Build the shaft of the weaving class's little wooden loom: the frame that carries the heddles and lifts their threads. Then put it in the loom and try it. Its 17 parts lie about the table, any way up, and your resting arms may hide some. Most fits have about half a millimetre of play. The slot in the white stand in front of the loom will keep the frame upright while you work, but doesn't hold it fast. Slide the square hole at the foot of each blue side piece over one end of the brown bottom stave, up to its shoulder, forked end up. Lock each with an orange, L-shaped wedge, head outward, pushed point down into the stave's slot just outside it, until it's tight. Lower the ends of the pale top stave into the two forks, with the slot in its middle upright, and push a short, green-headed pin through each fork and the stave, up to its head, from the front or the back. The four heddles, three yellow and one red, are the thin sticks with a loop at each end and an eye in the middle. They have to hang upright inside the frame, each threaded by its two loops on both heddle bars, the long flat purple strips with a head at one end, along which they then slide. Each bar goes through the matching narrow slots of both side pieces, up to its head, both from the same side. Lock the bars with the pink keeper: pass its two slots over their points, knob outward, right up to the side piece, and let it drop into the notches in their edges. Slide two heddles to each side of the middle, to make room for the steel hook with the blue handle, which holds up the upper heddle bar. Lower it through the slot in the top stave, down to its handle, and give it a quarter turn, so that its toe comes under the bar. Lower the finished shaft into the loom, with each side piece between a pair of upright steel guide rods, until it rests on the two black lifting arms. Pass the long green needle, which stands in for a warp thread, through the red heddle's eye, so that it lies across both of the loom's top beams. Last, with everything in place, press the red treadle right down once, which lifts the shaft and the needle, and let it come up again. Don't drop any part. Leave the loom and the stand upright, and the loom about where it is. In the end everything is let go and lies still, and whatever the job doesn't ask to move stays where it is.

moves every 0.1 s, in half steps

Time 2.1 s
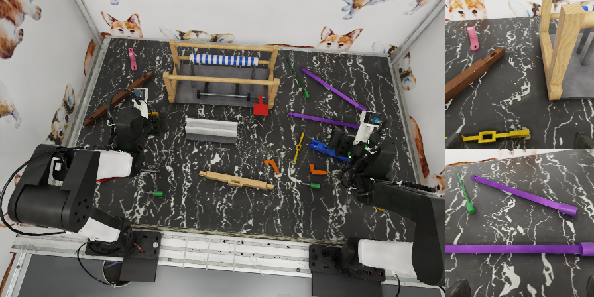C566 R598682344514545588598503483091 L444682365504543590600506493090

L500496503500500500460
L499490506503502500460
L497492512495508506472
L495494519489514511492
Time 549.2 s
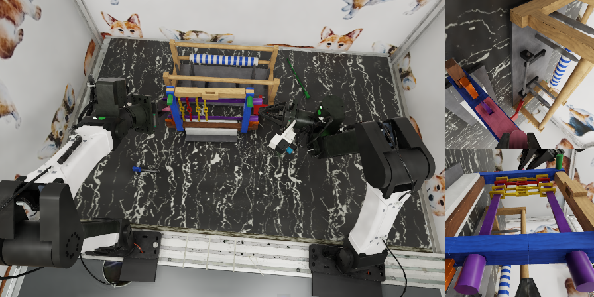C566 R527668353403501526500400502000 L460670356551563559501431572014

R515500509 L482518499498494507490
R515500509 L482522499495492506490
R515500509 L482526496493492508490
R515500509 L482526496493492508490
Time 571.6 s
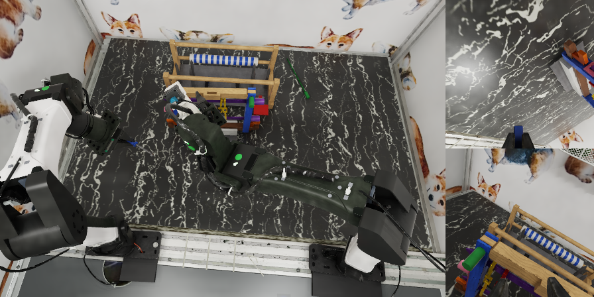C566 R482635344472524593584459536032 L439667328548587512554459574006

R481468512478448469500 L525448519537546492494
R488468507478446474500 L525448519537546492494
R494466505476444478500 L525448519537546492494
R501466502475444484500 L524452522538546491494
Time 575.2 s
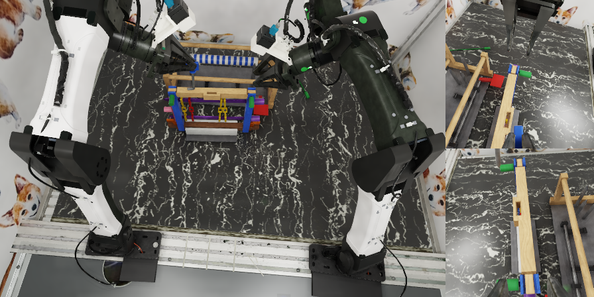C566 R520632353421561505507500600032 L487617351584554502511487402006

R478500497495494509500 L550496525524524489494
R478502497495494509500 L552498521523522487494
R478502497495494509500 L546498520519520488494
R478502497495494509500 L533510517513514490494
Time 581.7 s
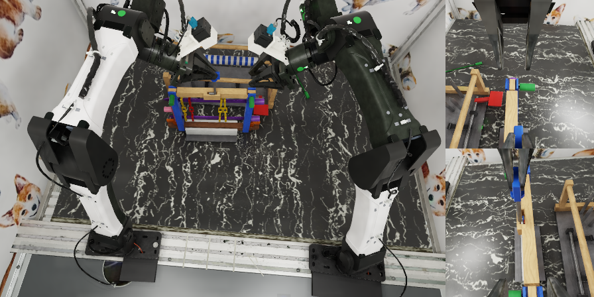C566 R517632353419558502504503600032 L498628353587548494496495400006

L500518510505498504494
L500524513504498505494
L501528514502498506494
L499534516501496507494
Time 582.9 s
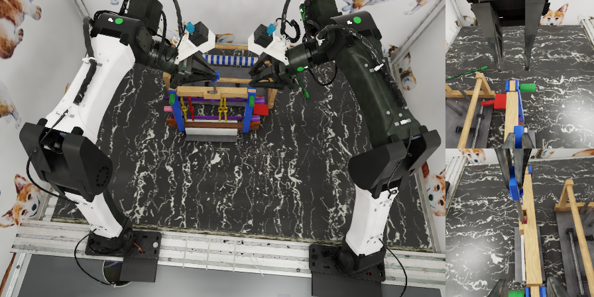C566 R517632353419558502504503600032 L498628352589546497495503400006

L500500500
hold
L502502503
L501502504
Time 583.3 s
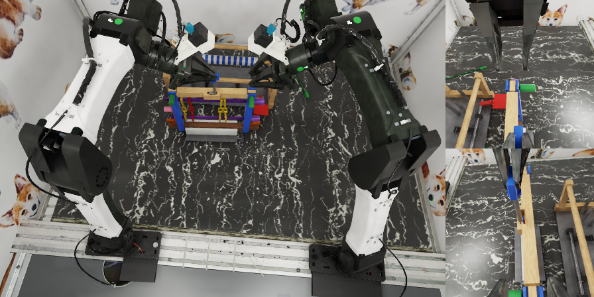C566 R517632353419558502504503600032 L497628352589546497495502400006

L501502504
L501500504503500500494
L502496503
L502496506
L502496506504500499494
L503492508
L503490508506500498494
L503490508506500498494
L505490509508500497494
L505490509508500497494
L503490508506500498494
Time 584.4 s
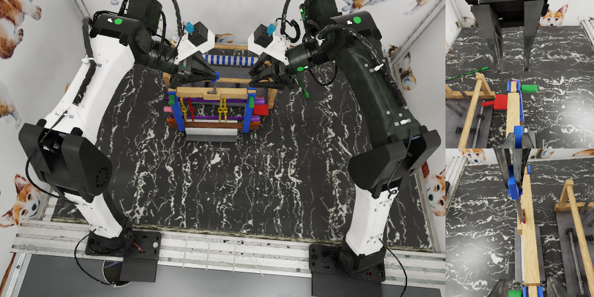C566 R517632353419558502504503600032 L498627352589546497495503400006

L504492505
L504494505
L504494505
L504494505
L504494505
L504494505
L504494505
L502494503
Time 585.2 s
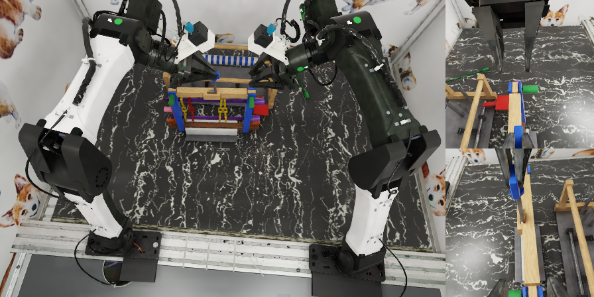C566 R517632353419558502504503600032 L498627352589545498495504400006

L502494503
L502496503
L501496502
L501496502
L501496502
L501496502
L501496502
L501496502
L501496502
hold
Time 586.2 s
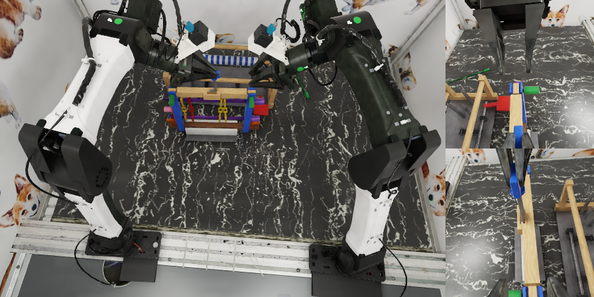C566 R517632353419558502504503600032 L498627353589545498495505400006

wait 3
L500506503
L500514503498498504494
L500516503
L500518503
L497522502496498505494
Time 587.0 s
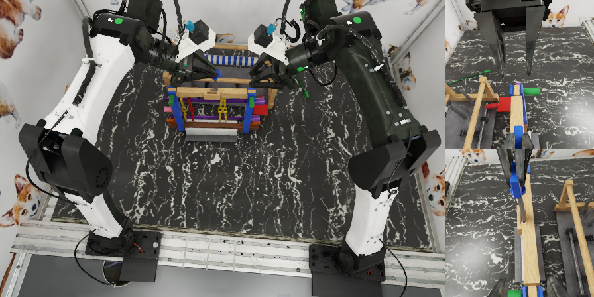C566 R517632353419558502504503600032 L498626353589545498495506400006

L497522502496498505494
L496522501496498505494
L496522501496498505494
L496522501496498505494
L494522502496498505494
L494522502496498505494
L497520502496498505494
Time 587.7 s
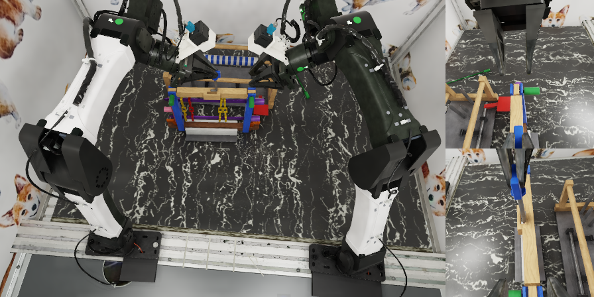C566 R517632353419558502504503600032 L498627353589545498495505400006

L497518502
L497518502
L497518502
L497518502
L497518502
L497516502
L497512502
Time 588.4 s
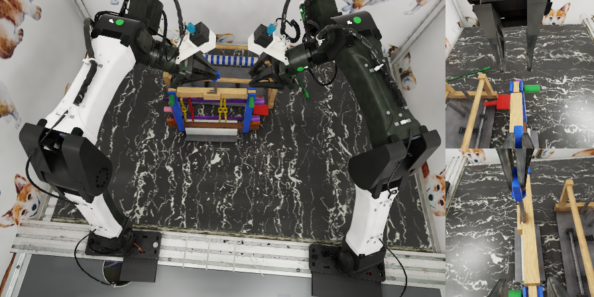C566 R517632353419558502504503600032 L498628353589546498496505400006

L498510501
L498508501
L498510501
L498510501
L498510501
L498510501
L498510501
L497508500
L497508500
L497508500
L497508500
L497508500
L497508500
L497508500
L497508500
L497508500
L497508500
L497508500
L500498503500500500494
L503488508502502496494
L502486506499500498494
L501484504494500499494
L502482506493500501494
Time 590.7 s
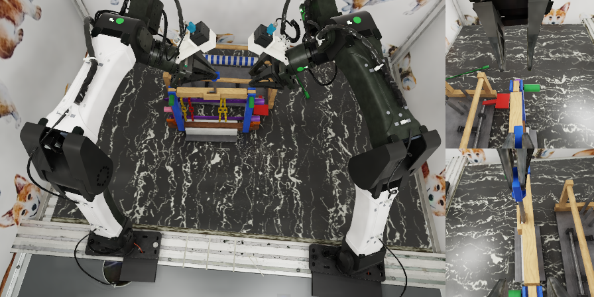C566 R517632353419558502504503600032 L498628353588547498496502400006

L503478508491500502494
L505472506492500503494
L505468506492500503494
L504464502
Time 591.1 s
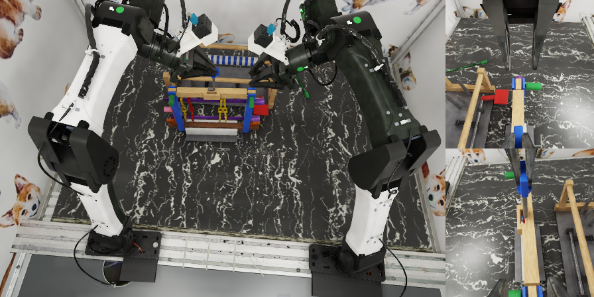C566 R517632353419558502504503600032 L498626355586551496497497400006

L504462499
L505470496
L505476496
L506480498
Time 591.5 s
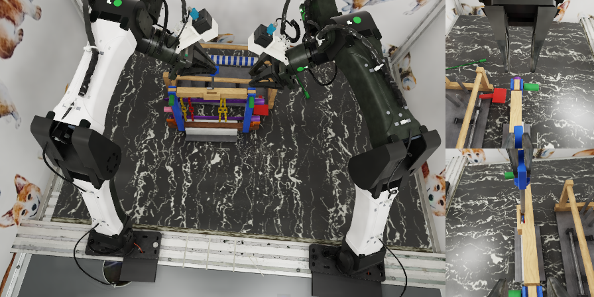C566 R517632353419558502504503600032 L497625354585552495498495400006

L507480502504502495494
L508480504506502495494
L508480504506502495494
L508478504505502494494
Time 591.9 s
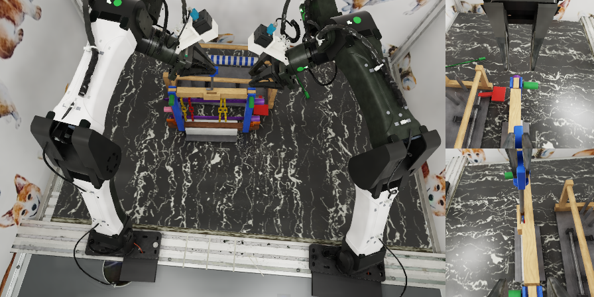C566 R517632353419558502504503600032 L497625354585553495498494400006

L508478504507502492494
L508478504507502492494
L508478504507502492494
L508478504507504492494
L508478504507504492494
L508476504507502492494
L509476505507502492494
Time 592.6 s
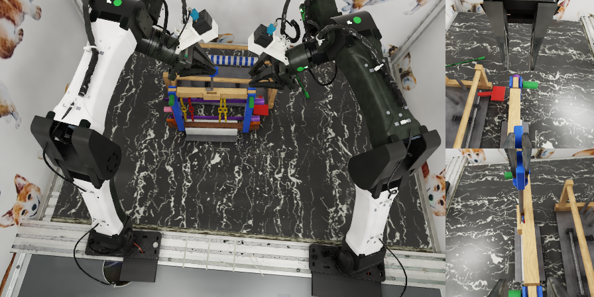C566 R517632353419558502504503600032 L497625354585553495498494400006

L509476505507502492494
L509478505507502492494
L509476505507504492494
L509476505507504492494
L511476504507502492494
L510478503507502492494
L510480503507502492494
L510480503507504492494
L510480503507504492494
L508478501507502492494
L510478503507502492494
L510478503507502492494
L510478503507504492494
L508478501507504492494
L508478501507504492494
L510478503507502492494
L510478503507502492494
L510478503507502492494
L510478503507504492494
L510478503507504492494
L510478503507504492494
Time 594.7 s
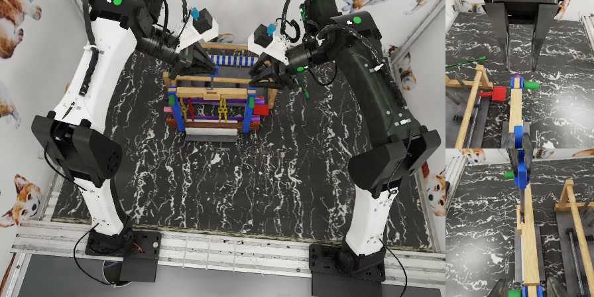C566 R517632353419558502504503600032 L497625354585553496498495400006

L508480501505502491494
L508482501505502491494
L508482501504502492494
L507484499502502493494
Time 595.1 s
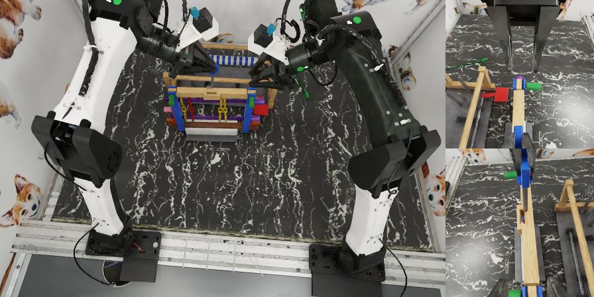C566 R517632353419558502504503600032 L497624355585553496498496400006

L508484497502502493494
L506484498502502493494
L506484498502502493494
L506484498502502493494
L506484498502502493494
L506484498502502493494
L506484498502502493494
L505486496501502494494
L503488498
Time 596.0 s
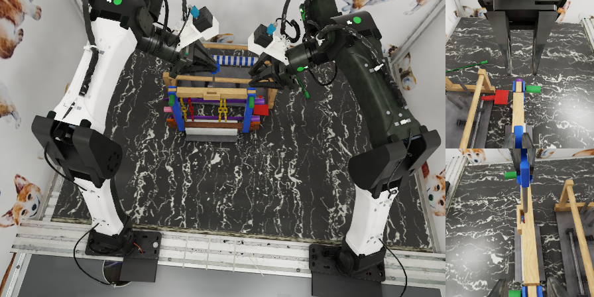C566 R517632353419558502504503600032 L498623355586551496497497400006

L503490498
L502492499
L502496499
hold
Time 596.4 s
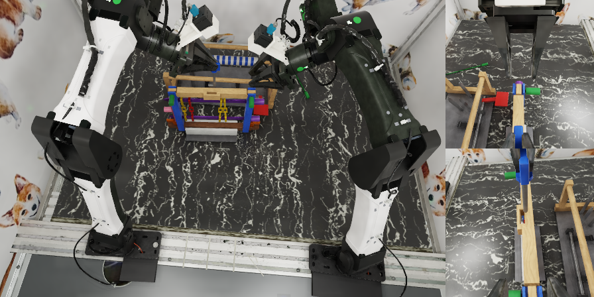C566 R517632353419558502504503600032 L498623355586550496497497400006

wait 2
L500490497503500498494
L499484496506500498494
L499486496508500497494
L498488494508500497494
L498494491508500497494
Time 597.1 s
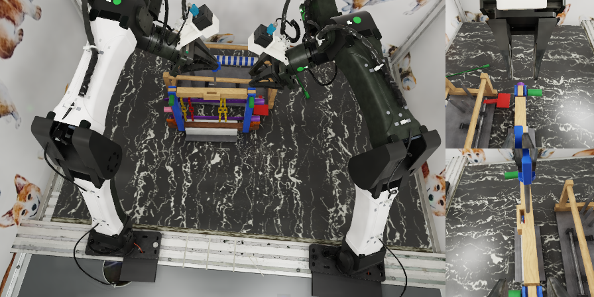C566 R517632353419558502504503600032 L498622355587550497497499400006

L497500490506500498494
L495504491
L498506494
L498508494503500500494
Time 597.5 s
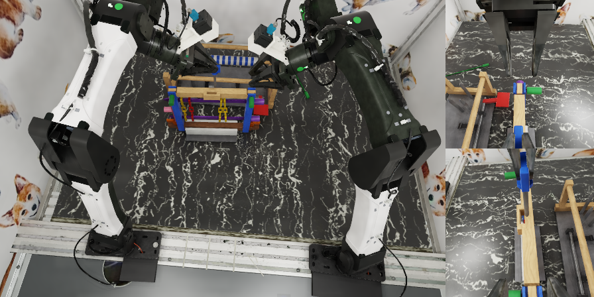C566 R517632353419558502504503600032 L498625355587550497497499400006

L498504494
L497504492500500500494
L497510490
L496510488498500501494
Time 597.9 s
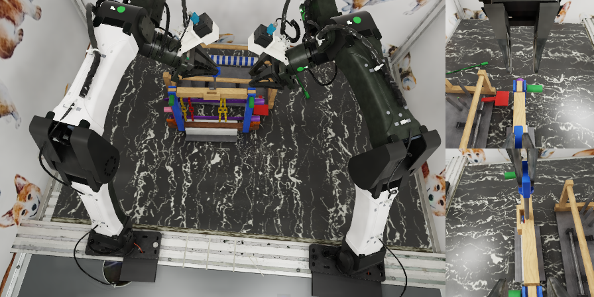C566 R517632353419558502504503600032 L498627355587550496497498400006

L496502488
L495494491
L495492491
L495492491
L495492491
L497492490
L497492492
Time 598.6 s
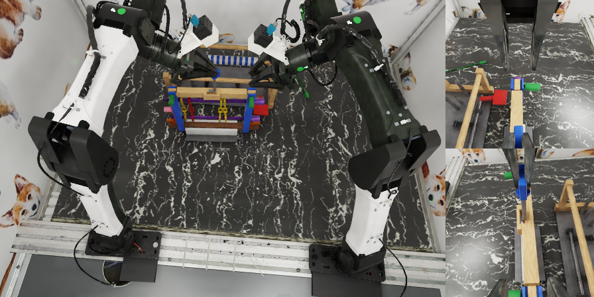C566 R517632353419558502504503600032 L498627354587550496497497400006

L498494494
L499500498
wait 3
L499502498
L499504498498500501494
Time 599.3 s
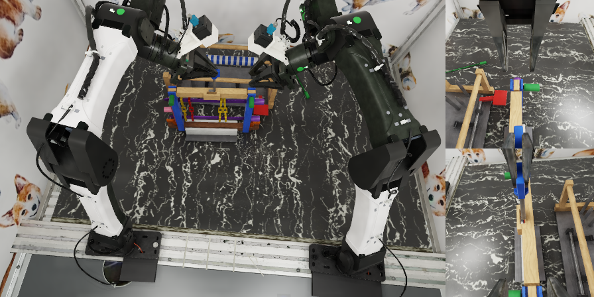C566 R517632353419558502504503600032 L498627354587550496497498400006

L499506498
L499506498
L499508498
L499506498
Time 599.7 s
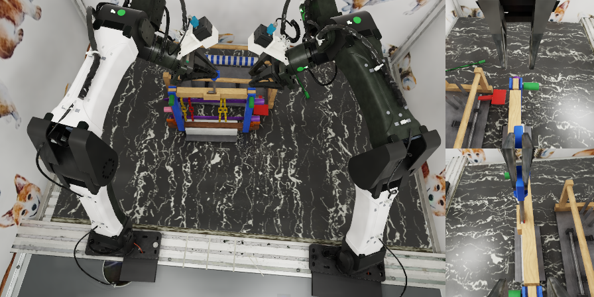C566 R517632353419558502504503600032 L498628354587550496497496400006

L500506500498500501494
L499504498
L500504500
L500506500
L500506500
L501508502
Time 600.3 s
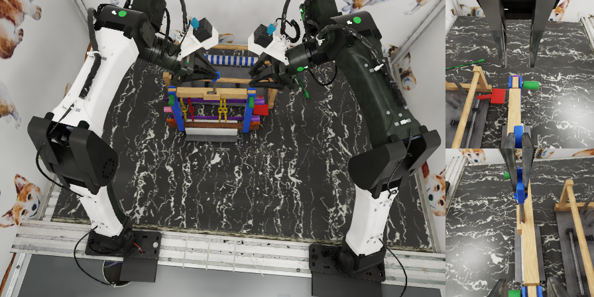C566 R517632353419558502504503600032 L498629354586550495497496400006

L501508502
L500508503
L501510502
L501510502503498500494
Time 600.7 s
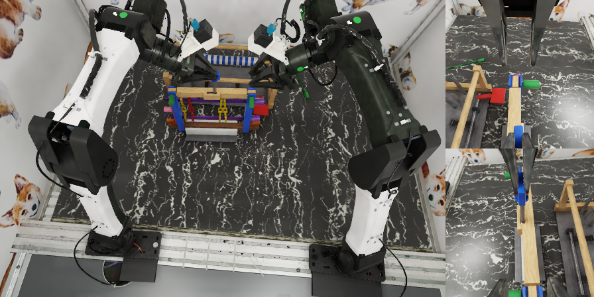C566 R517632353419558502504503600032 L498630354586550495497496400006

L500514503
L500514503507498502494
L498514504507498502494
L498516504505498504494
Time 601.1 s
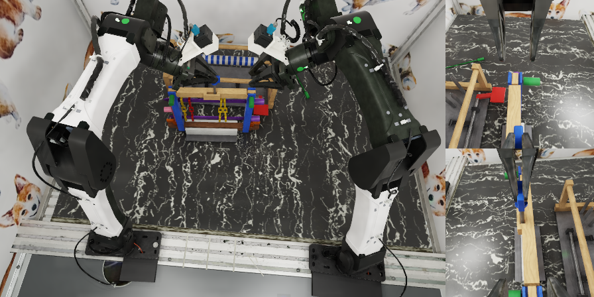C566 R517632353419558502504503600032 L498633353587550496497497400006

L496518505504496505494
L496520505504496505494
L495520504505496506494
L496518505505496506494
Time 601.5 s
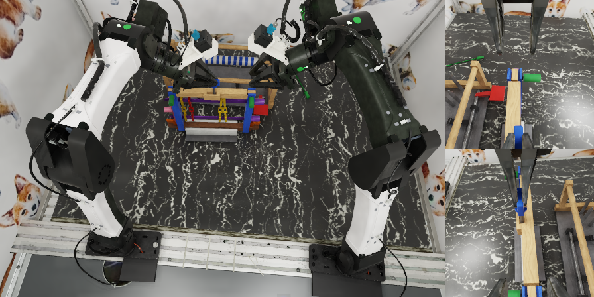C566 R517632353419558502504503600032 L498635353587550496497497400006

L493518508505496506494
L491518507504498505494
L489520509504498505494
L487520510504496505494
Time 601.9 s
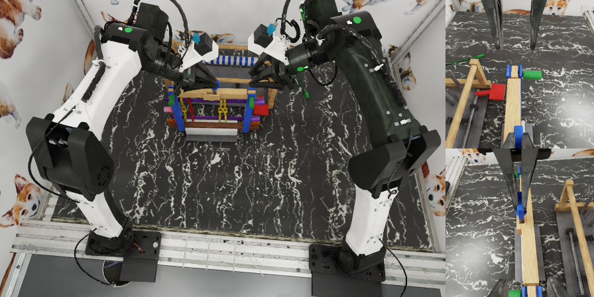C566 R517632353419558502504503600032 L498637353586550496497498400006

L486522508505498504494
L489516509505498504494
L489514509505498504494
L489514509504498502494
